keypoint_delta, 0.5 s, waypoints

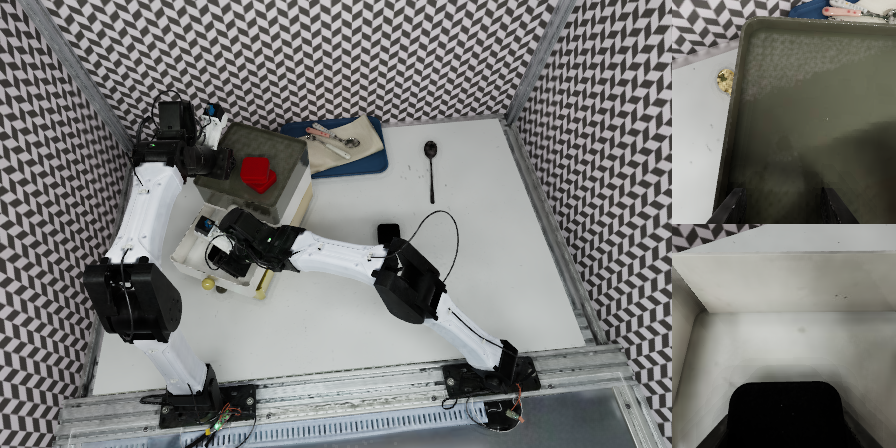R -275 847 408, -70 66 26, 34 -1 94, 57. L -268 720 576, 16 79 59, 96 1 -27, 43. Camera 942, -1 87 49, 100 2 0

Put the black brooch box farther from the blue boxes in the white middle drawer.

R500500500496500488504500512 L499521504504511480495514483
